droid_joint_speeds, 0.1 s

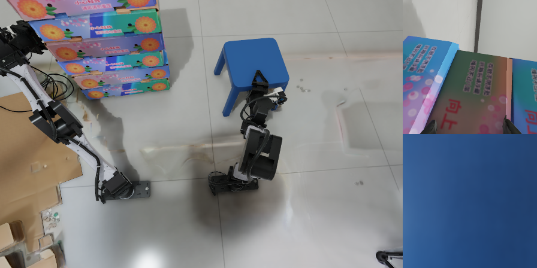R joints -21 83 24 60 -13 90, 391 -336 205, 99 -13 2, 2 0 -100, 75. L joints 37 135 138 -22 58 -80, 568 472 328, 91 -38 -17, 19 2 98, 56. Camera -151 -40 987, 37 -6 -93, -7 -100 4

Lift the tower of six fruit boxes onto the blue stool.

[0.01, -0.01, 0.00, -0.03, 0.01, -0.02, 0.18, 0.00, 0.00, 0.00, 0.00, 0.00, 0.00, 0.39]
